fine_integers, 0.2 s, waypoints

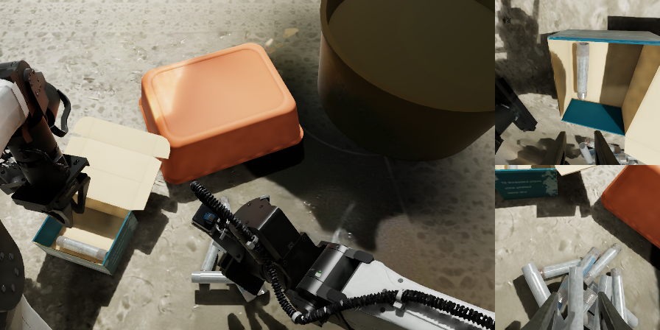R 220 21 100, 46 48 -75, 83 -53 17, 39. L 264 283 121, -28 -6 -96, 92 -29 -25, 27. Camera 0 4 720, 51 -2 -86, -1 -100 1
22021,2118,10002,-23797,-14152,-10185,3935,26422,28308,12090,-24019,-17904,3989,2729

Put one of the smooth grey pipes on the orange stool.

21821,2121,10402,-23880,-14013,-10112,3892,26547,28288,11949,-24045,-17837,3894,2628
